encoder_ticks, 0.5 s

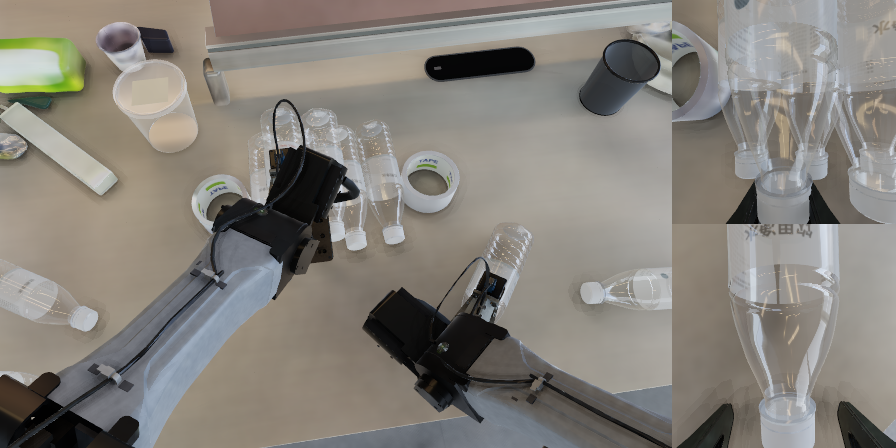R joints 38 80 34 -48 27 75, 184 -182 24, 24 -39 -89, -62 -77 17, 74. L joints -34 104 72 -38 -13 -31, 362 35 78, 42 0 -91, -1 -100 0, 30. Camera 101 10 700, 40 -6 -91, -14 -99 0
2480,2953,2437,1500,2353,2904,74,1664,3230,2872,1621,1900,1700,30

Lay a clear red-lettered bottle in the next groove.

2481,2957,2431,1505,2348,2898,74,1662,3231,2861,1625,1895,1700,15
